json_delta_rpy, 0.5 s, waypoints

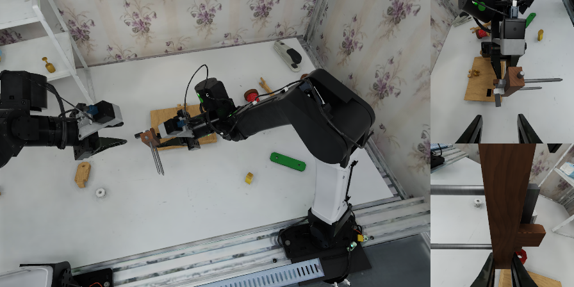R 298 46 108, 1 95 -33, 91 13 39, 19. L 272 126 206, 23 -77 -59, -95 -5 -30, 40. Camera -115 -8 712, 52 -12 -84, -21 -98 0

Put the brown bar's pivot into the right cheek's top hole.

{"right": {"position": {"x": 7.7, "y": 12.2, "z": -7.6}, "rotation": {"roll": -2.1, "pitch": 6.7, "yaw": -4.5}, "grip": 0.00}, "left": {"position": {"x": -0.3, "y": 0.4, "z": -3.0}, "rotation": {"roll": 0.3, "pitch": 0.7, "yaw": 0.2}}}
